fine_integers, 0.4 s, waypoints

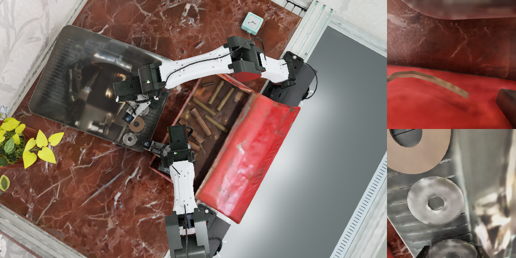R 356 -10 109, 18 3 -98, 98 -10 18, 42. L 198 119 17, 25 5 -97, 14 -99 -2, 71. Camera 102 123 1292, 6 -10 -99, -86 -51 0
35550,-1001,10863,22432,20392,2329,4236,19826,11906,1726,-30716,-2075,-4040,7058

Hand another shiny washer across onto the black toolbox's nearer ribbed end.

35606,-819,10410,22431,20353,2334,3108,20163,11532,1523,-30879,-1991,-4168,7070
